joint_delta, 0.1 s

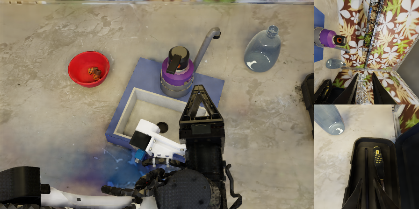R joints -34 83 40 -11 -24 -29, 324 -435 67, 65 3 -76, 7 -100 2, 23. L joints -77 111 62 73 -77 -78, 259 -72 257, 100 0 9, -9 17 98, 30. Camera 4 0 696, 48 0 -88, 0 -100 0

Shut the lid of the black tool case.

R496502500491487492501 L500500500500500500501
